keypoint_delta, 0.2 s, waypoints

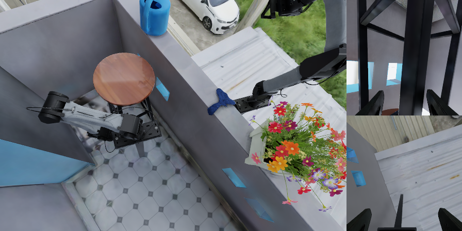R 493 475 651, -13 89 44, 95 0 30, 92. L -162 976 354, 21 46 86, -98 9 19, 61. Camera 777, 13 93 34, 99 -14 0

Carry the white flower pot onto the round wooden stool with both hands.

R478489464491495489471498511 L488479488501498502508512488
